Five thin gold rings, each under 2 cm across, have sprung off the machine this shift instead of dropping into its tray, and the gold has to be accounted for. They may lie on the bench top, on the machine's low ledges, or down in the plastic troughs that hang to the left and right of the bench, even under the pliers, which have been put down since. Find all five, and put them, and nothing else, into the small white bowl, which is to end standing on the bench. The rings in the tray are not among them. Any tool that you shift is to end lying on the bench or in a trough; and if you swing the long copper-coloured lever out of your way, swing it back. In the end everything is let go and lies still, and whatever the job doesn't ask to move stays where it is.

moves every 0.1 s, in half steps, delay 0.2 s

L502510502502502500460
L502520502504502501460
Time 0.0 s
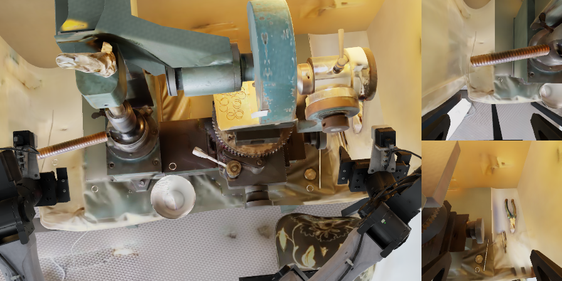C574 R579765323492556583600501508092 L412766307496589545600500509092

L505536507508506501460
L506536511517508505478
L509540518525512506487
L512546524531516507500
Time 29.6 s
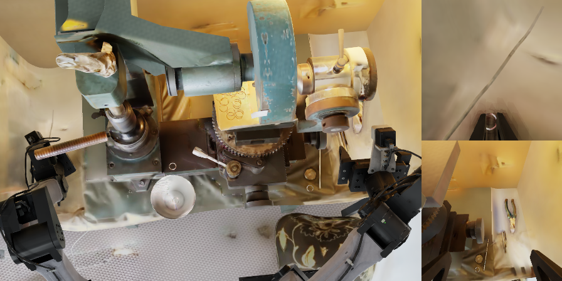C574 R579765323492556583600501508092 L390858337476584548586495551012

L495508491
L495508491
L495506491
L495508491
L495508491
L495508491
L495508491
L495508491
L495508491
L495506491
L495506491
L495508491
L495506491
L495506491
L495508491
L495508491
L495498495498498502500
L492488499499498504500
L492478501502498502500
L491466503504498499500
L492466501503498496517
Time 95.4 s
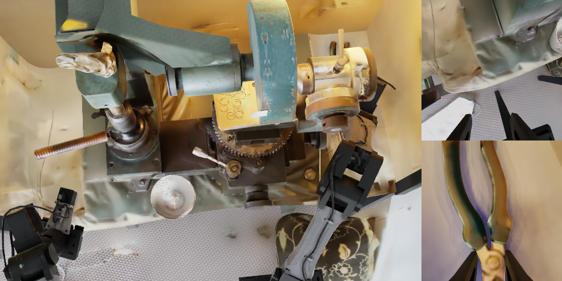C574 R595852386504578563600502491032 L420803285510591539597500476045

R491490527511494496490
R491490527511494496490
R492490525511494496490
R492490525511494496490
R492490525511494496490
R492490525511494496490
R492490523511494496490
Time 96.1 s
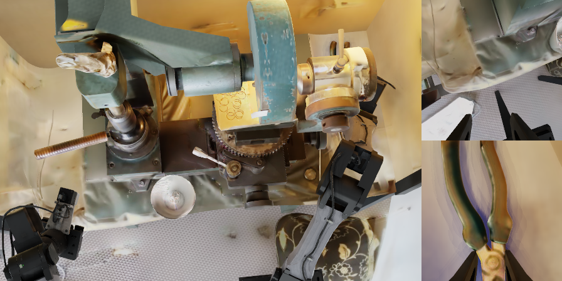C574 R595852386504578563600502491031 L420803285510591539597500476045

R493492517509496497490
R496492511506496499490
R497494506
R497494504
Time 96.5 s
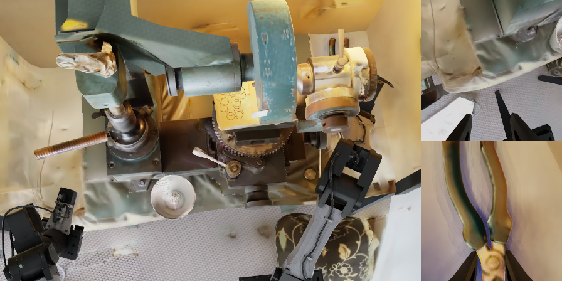C574 R595852388505576565600501492032 L420803285510591539597500476045

R497494504
R498494502
R498494502
R498494502
R498494502
R498494502
R498494502
R500496502
R502496500
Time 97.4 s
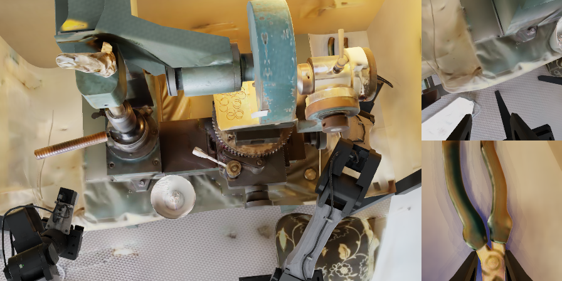C574 R594852389504575566600501493031 L420803285510591539597500476045

R502496500
R502496500
R502496500
R504496501500502500514
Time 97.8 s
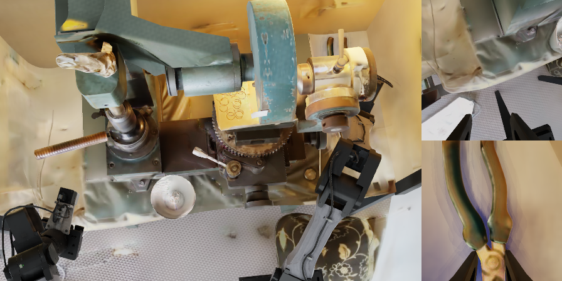C574 R594852389503575566600501494031 L420803285510591539597500476045

R504496501500502500506
R502496500
R506498499
R509498497
R509498497
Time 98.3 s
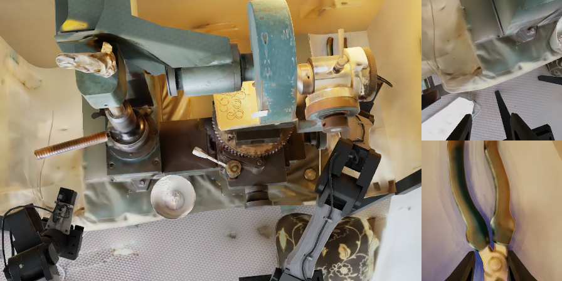C574 R593852390502574567600502495037 L420803285510591539597500476045

R509498497
R509498497498504498505
R509498497498504498505
R509498497
R507498497
R507498497
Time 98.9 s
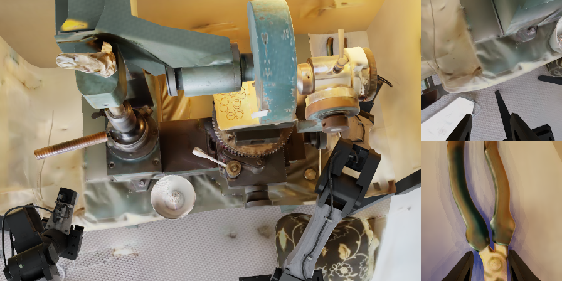C574 R593852390502574567600502495041 L420803285510591539597500476045

R505498497
R504486499502502498500
R502472502506500499500
R507452497514502498500
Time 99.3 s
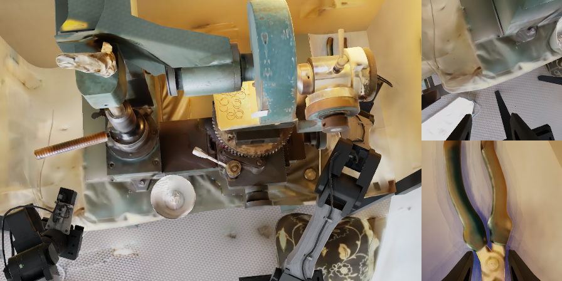C574 R594852389503575567600501494041 L420803285510591539597500476045

R512430492521502497500
R525422472523510498500
R546416457525518498500
R554444444520524501486
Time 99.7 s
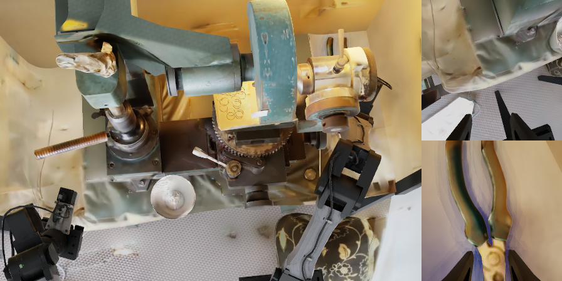C574 R594850388504573568600501493041 L420803285510591539597500476045

R553476438514524502486
R538502446508520503493
R526516454504516503500
R518508468504510501500
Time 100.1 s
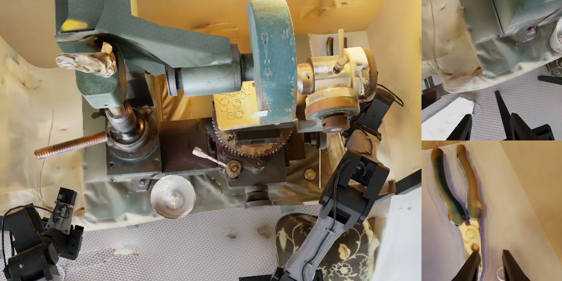C574 R601846379511570571598503481028 L420803285510591539597500476045

R514502476504506499500
R511496484
R506494487
R504492490
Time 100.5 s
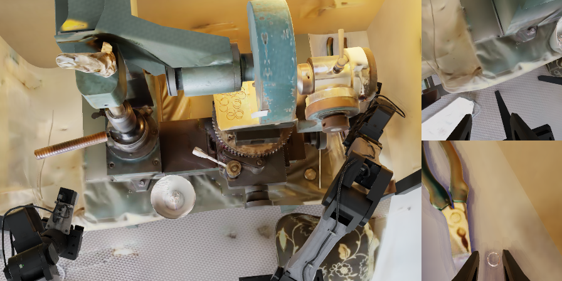C574 R603850374514571569597504476028 L420803285510591539597500476045

R504492490
R502492490
R502492490
R503490492
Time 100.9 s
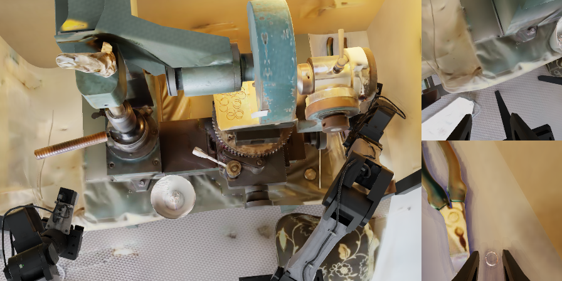C574 R603850374514570570597504476028 L420803285510591539597500476045

R504484499
R506480503
R503484505
R502492502
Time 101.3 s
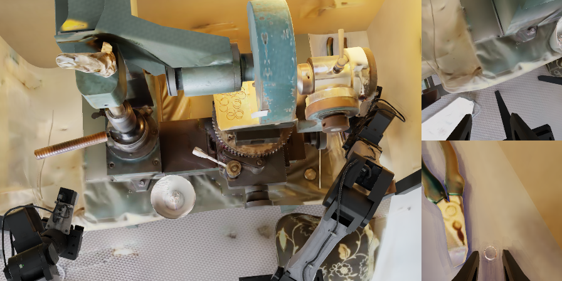C574 R604851372514571569597504476028 L420803285510591539597500476045

hold
R498506498
R498506498
R498504498
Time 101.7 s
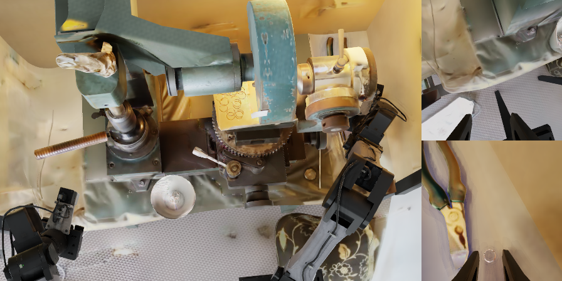C574 R604849373515569571597504476028 L420803285510591539597500476045

R498504498
R498506498
R498504498
R498504498
R498506498
R498504498
R498516502499502492500
R497526506503502480500
R497532506501502482500
R495534505500500488500
R493538505497498493500
R490548498492496499500
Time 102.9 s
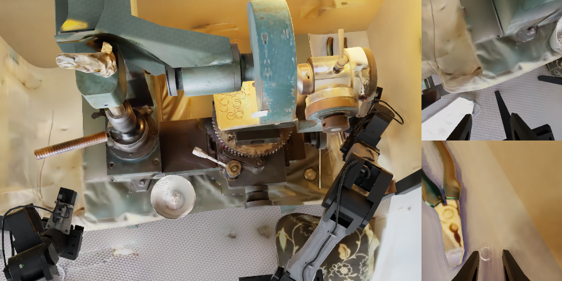C574 R605849372520567571596500473028 L420803285510591539597500476045

R487556494490496500500
R485556493490496500500
R487552494490496500500
R487546496492496501500
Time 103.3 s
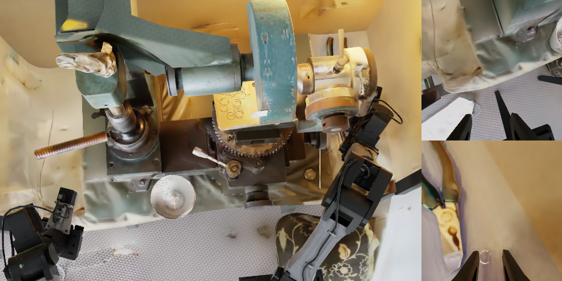C574 R605850372522567571596498472028 L420803285510591539597500476045

R487544496492496501500
R487544496492496501500
R487544496492496501500
R487544496492496501500
R488536498494496499500
